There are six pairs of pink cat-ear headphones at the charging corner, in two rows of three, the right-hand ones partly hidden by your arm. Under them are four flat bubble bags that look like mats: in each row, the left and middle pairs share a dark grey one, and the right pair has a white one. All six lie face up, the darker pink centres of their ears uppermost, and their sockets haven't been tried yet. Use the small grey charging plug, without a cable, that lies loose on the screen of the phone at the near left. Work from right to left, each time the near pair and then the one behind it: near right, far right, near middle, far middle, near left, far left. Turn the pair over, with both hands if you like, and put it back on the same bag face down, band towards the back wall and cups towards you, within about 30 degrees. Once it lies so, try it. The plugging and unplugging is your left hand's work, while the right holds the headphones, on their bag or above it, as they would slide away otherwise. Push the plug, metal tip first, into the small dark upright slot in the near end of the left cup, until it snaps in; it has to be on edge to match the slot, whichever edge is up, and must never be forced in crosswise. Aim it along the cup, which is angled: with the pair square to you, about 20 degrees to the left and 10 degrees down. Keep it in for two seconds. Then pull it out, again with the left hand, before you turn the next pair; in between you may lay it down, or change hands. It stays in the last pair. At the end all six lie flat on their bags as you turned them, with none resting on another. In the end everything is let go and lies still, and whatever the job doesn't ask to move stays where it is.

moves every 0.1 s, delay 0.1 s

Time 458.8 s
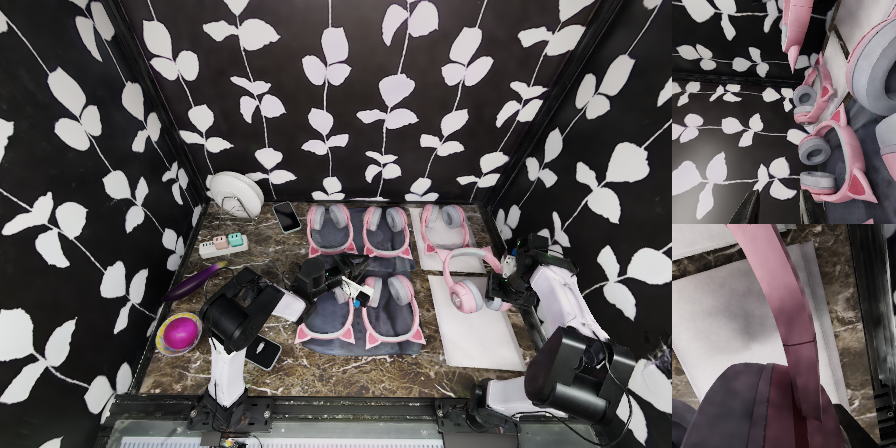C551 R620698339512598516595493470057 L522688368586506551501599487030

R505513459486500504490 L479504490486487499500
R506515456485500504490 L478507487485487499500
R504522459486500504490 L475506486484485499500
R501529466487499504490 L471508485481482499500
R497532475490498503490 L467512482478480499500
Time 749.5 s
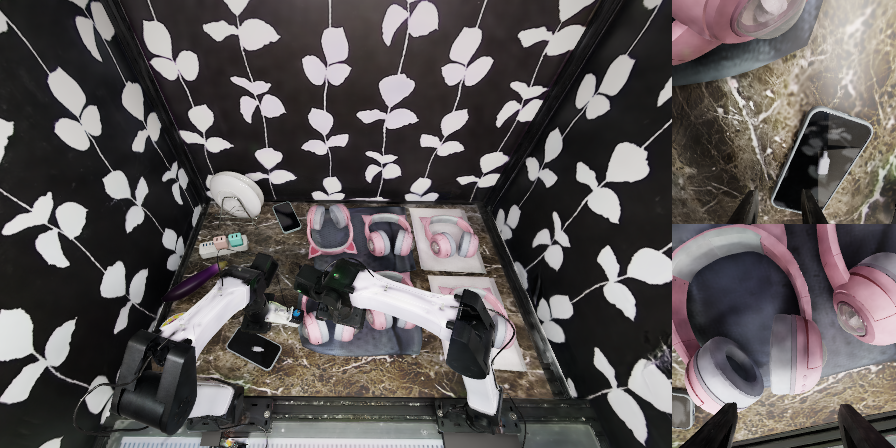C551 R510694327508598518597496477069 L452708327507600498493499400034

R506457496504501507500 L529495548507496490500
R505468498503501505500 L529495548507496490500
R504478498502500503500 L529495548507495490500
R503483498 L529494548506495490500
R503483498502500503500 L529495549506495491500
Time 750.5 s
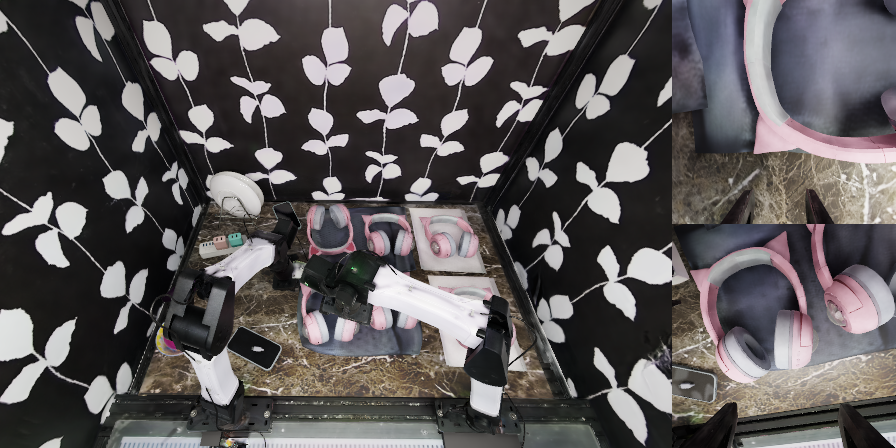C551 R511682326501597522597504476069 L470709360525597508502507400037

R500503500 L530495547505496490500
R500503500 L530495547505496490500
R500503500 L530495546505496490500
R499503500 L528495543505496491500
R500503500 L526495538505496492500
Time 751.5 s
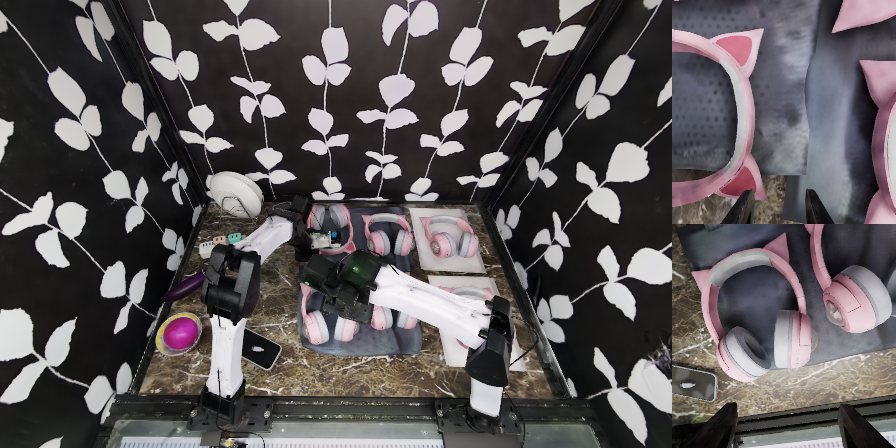C551 R511681326501597522597504476069 L485710386539591516512513401037

R500503500 L513496516503499496500
R500502500 L512496515503499496500
L512496515503499496500
L512497516503499496500
L511497514503499496500
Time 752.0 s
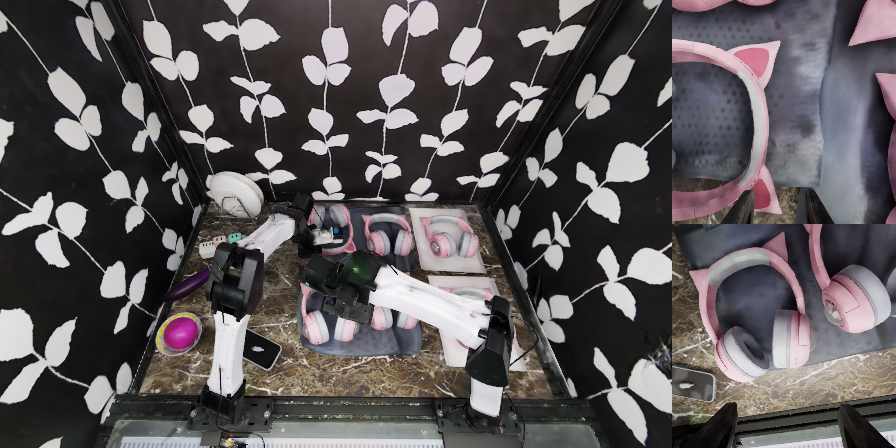C551 R511682326502598522597504476069 L487710389541590517513513402037

L510497512502499497500
L509496509502499497500
L508496509502500498500
L507496507
L507497507
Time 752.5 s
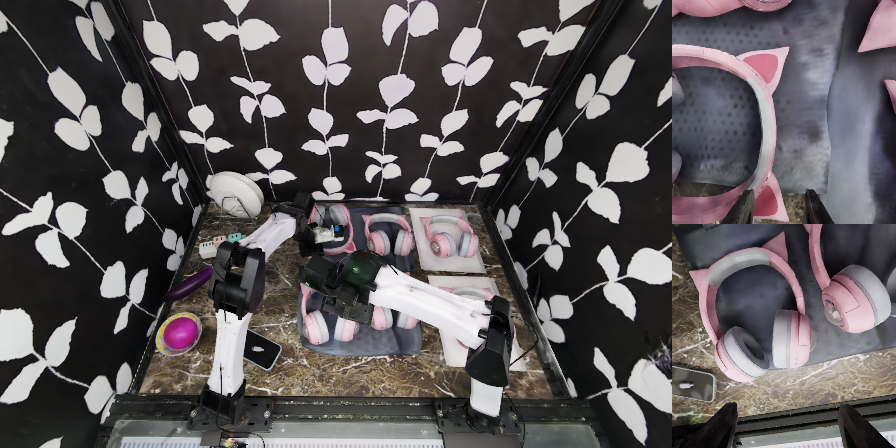C551 R511682326502598522597504476069 L488710391542589518514514402037

L506498504
L503500502
L502500501
hold
L500499502
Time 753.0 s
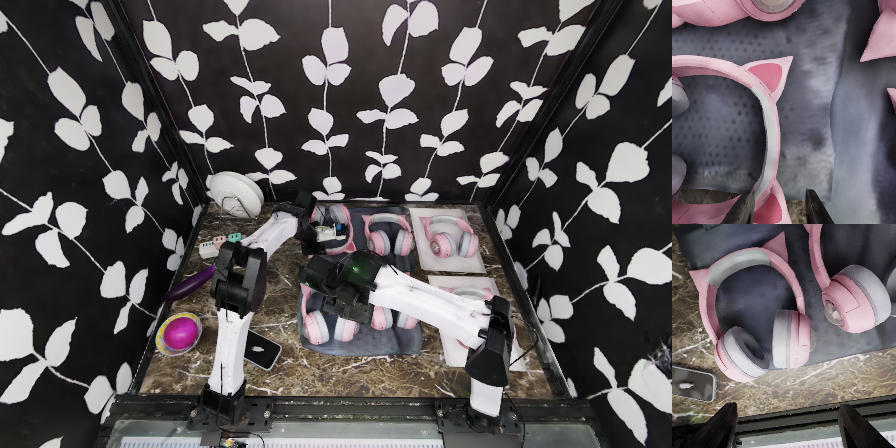C551 R511682326502598522597504476069 L490710392543588519514514402037

L500499502
hold
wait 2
L505506505501500499500
L511513509502501498500
L514520510
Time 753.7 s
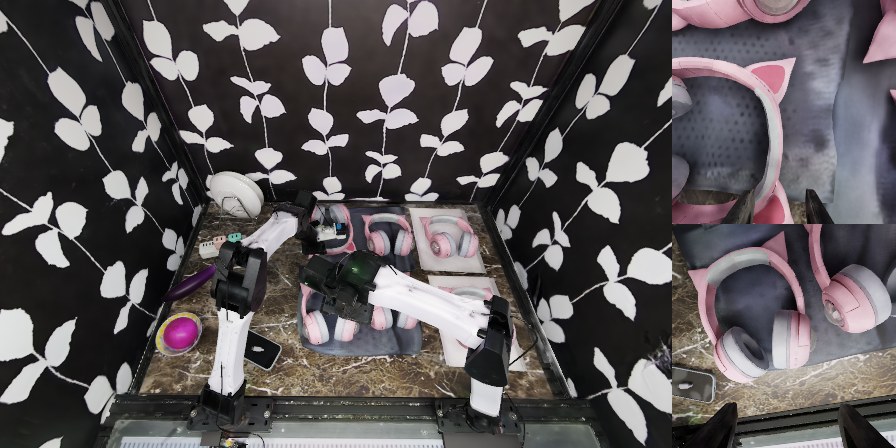C551 R511682326502598522597503476069 L490710393543588519514515402037

L515523508
L513519507
L510513507
L508509508
L506507507
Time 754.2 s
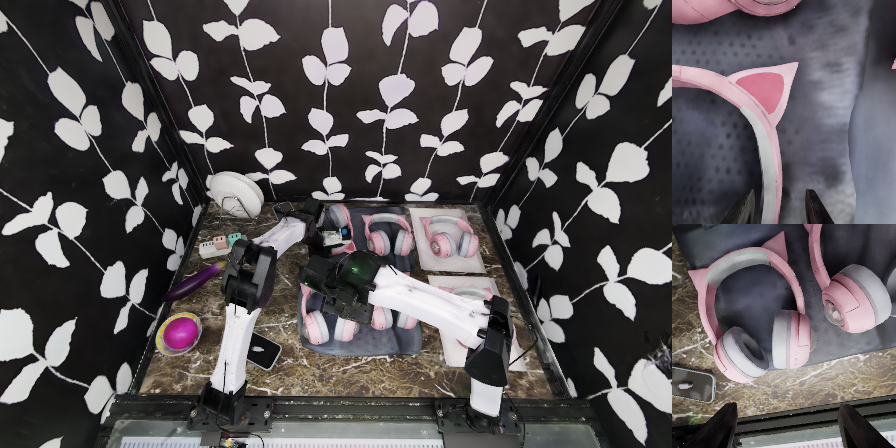C551 R511682326502598522597503476069 L495720395544588519513514402037

L505507506
L505507504
L505507504
L504507504
L503505503
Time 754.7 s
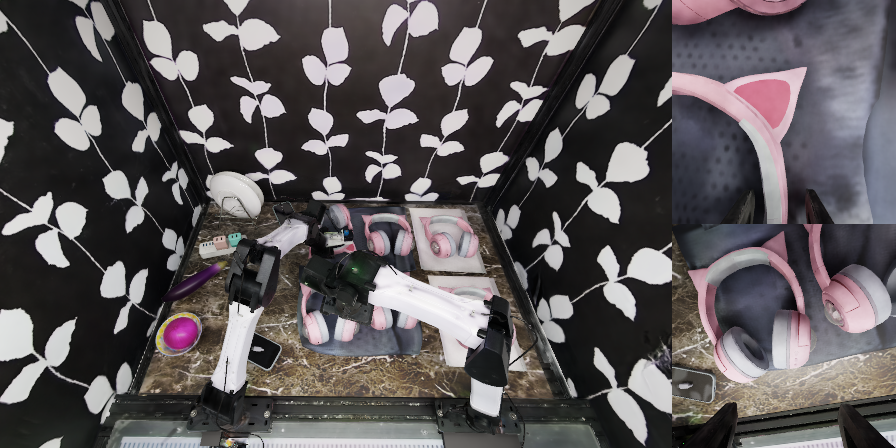C551 R511682326502598522597503476069 L497722396545587519513515402037

L502503502
L501501502
hold
hold
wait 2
L499501500501499501462
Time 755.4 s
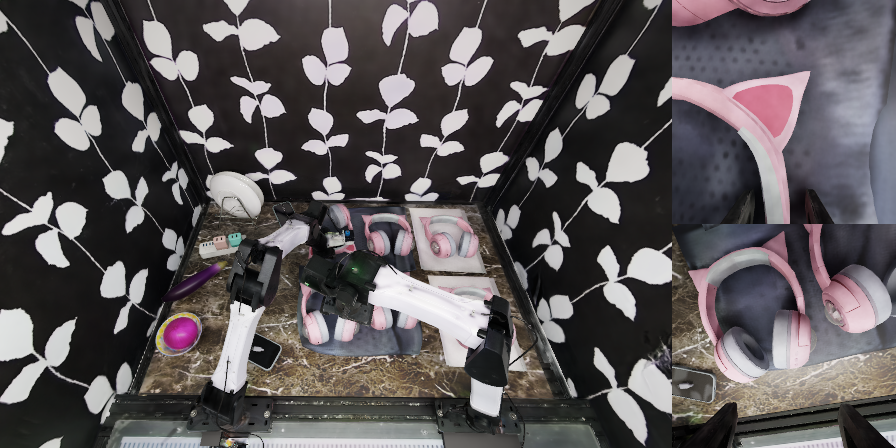C551 R511682326502598522597503476069 L498723397545587520513515402037

L499500501501499501462
L498501500500499501483
L498501499500500501485
L498501499500500501485
L498501499500500501485
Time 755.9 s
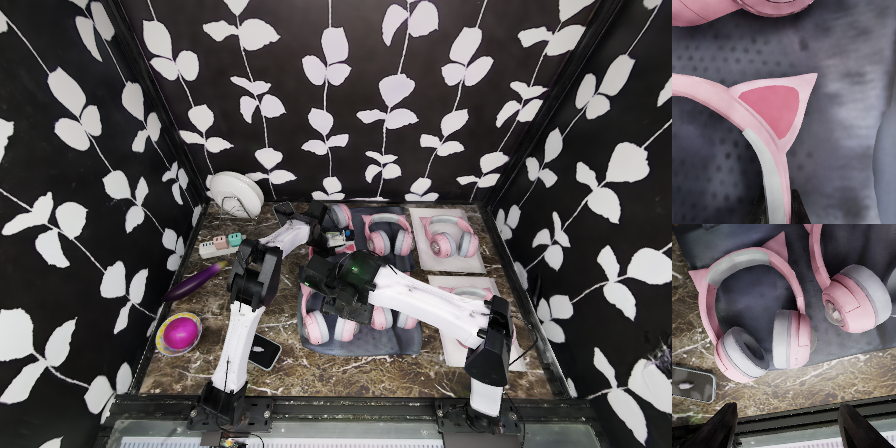C551 R511682326502598522597503476069 L498723397545587521514516402015

L498501499
L498501499
R500498502502500504510 L499486499
R499497504505500509510 L499471499
R500495506508500513506 L499456498499498499490
R500488507511499517500 L499443498498495497490
R498481509512499519500 L501438501500494495490
R496480513514499522500 L502435503500488491490
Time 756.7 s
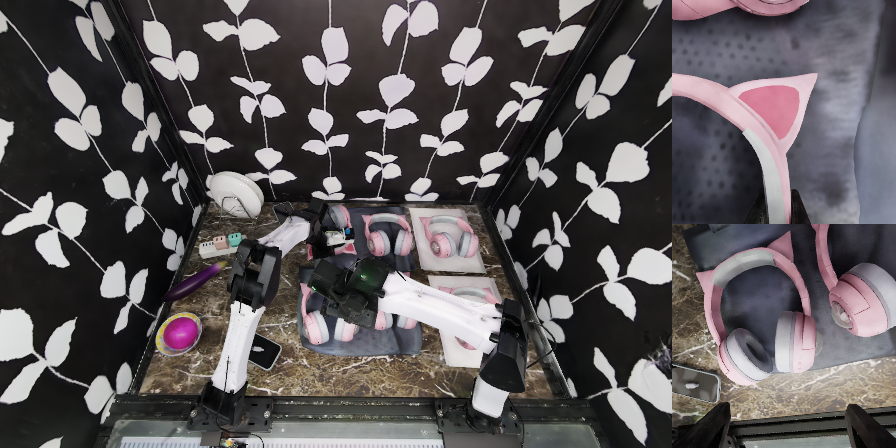C551 R512684326493596526596513477078 L497720395543589515516509402015

R495482516516499523500 L503434502500483487490
R495483517517499525500 L504434501498480484490
R492479519518499527500 L504435500497478482490
R490476520519499529500 L504440498495478481490
R489474520520499529500 L502445497494477481490
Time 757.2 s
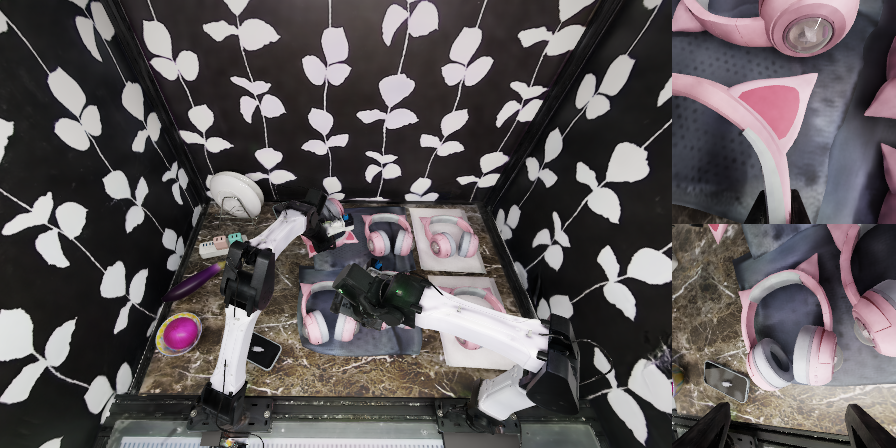C551 R513682330469585542589542481078 L498706393548586518539497408015

R488474519520499530500 L501446499494477481490
R488472518520499530500 L502444500494478480490
R488470518521498531500 L503441502495478480490
R487467517521498531500 L503440502495478479490
R487465516521497532500 L503440501494479480490
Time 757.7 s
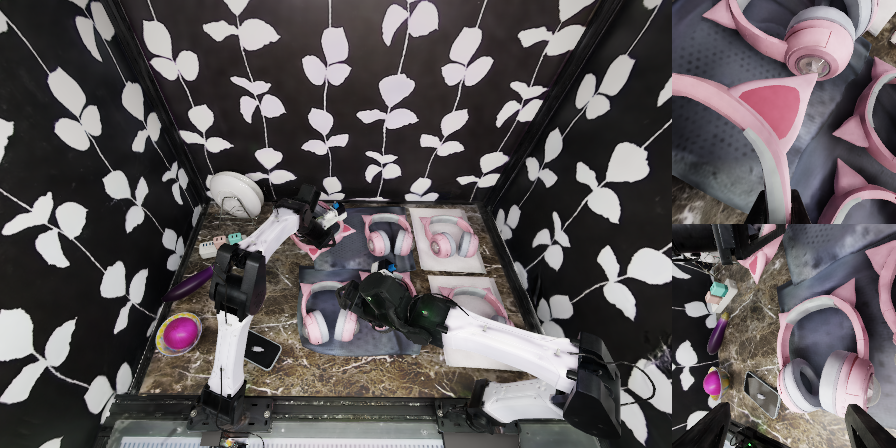C551 R512682335450567555575565489078 L499698390554582519560478423015

R488462515521497532500 L502441500494479479490
R490461515522497533500 L502442499493480480490
R491459513523497533500 L501442498493480480490
R491457512523496534500 L502441498492481480490
R492454511524496534500 L501441497492481480490
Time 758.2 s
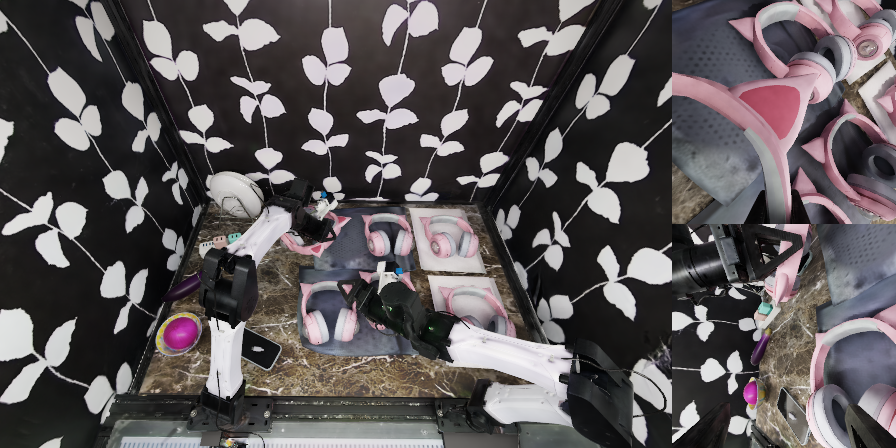C551 R510680341435539565553585502078 L499688388562575522573456448015

R493456510524496533500 L501442496491482479490
R495459508523497532500 L500442495490482480490
R498458505522497530500 L500442495490482480490
R500456503521497529500 L500442494489483480490
R503457499517497524500 L500442493489484479490
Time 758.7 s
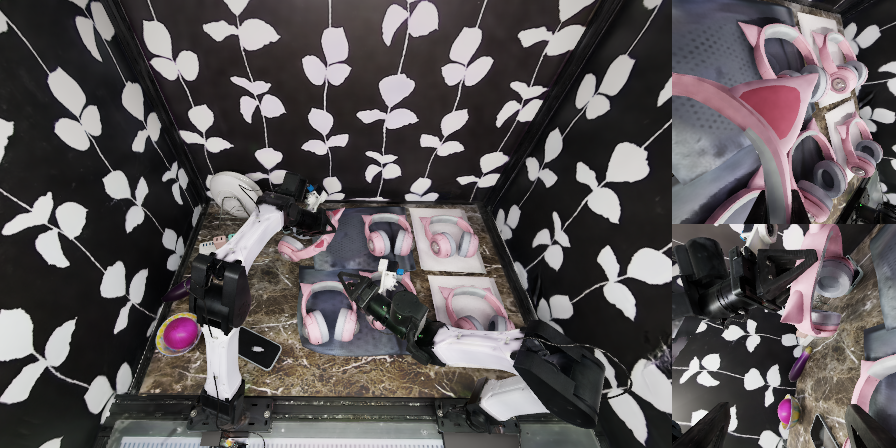C551 R507677347428507570528594519078 L500677386568569524573436477015

R504463495513497518500 L500442493488484479490
R505469492510497513500 L500443492488485479490
R504478493507497509500 L500443492487485480490
R504486493505497506500 L500442491487486480490
R503491494504497504500 L499442490486486480490
